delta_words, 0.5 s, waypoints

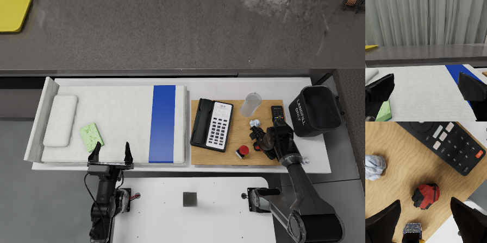R 290 830 185, 8 99 6, 61 0 -79, 78. L -291 742 174, 3 -3 100, 100 4 -3, 99. Camera 933, -4 94 33, 100 4 0

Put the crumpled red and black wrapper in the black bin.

R down 34 ccw 2
